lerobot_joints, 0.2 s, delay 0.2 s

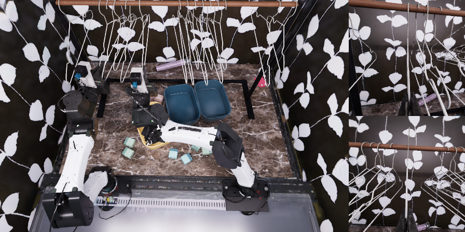R joints 71 120 101 64 63 -42, 309 129 433, 95 1 31, 0 -100 2, 3. L joints 7 51 42 22 15 -4, 344 294 400, 97 -16 19, -16 -99 1, 4. Camera -170 9 961, 49 1 -87, 3 -100 0
{"right_j1.pos": 70.9, "right_j2.pos": 120.2, "right_j3.pos": 101.2, "right_j4.pos": 63.6, "right_j5.pos": 63.2, "right_j6.pos": -42.3, "right_grip.pos": 4, "left_j1.pos": 6.5, "left_j2.pos": 51.2, "left_j3.pos": 42.3, "left_j4.pos": 22.0, "left_j5.pos": 15.0, "left_j6.pos": -4.1, "left_grip.pos": 4}

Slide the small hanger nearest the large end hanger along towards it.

{"right_j1.pos": 67.1, "right_j2.pos": 120.3, "right_j3.pos": 100.1, "right_j4.pos": 60.3, "right_j5.pos": 59.5, "right_j6.pos": -36.2, "right_grip.pos": 0, "left_j1.pos": 9.9, "left_j2.pos": 50.5, "left_j3.pos": 44.3, "left_j4.pos": 19.1, "left_j5.pos": 13.7, "left_j6.pos": -3.4, "left_grip.pos": 0}
